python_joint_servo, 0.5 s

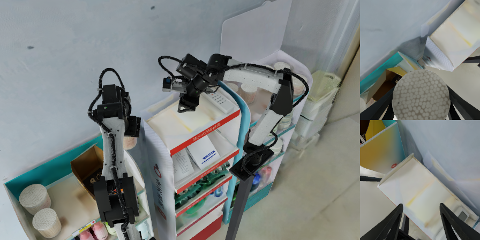R joints 30 76 82 -66 3 -13, 279 -159 256, 46 20 -86, 64 -75 17, 69. L joints -33 90 97 -67 7 12, 305 87 270, 35 -37 -86, -73 -68 -1, 76. Camera -357 443 1097, 50 -47 -73, -69 -73 0
right.servo_j([0.522, 1.333, 1.434, -1.147, 0.060, -0.234])
right.gripper.move(0.069)
left.servo_j([-0.580, 1.574, 1.695, -1.170, 0.115, 0.217])
left.gripper.move(0.076)

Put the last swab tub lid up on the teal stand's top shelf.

right.servo_j([0.641, 1.387, 1.494, -1.013, 0.110, -0.329])
right.gripper.move(0.070)
left.servo_j([-0.373, 1.437, 1.635, -1.251, 0.233, 0.406])
left.gripper.move(0.060)
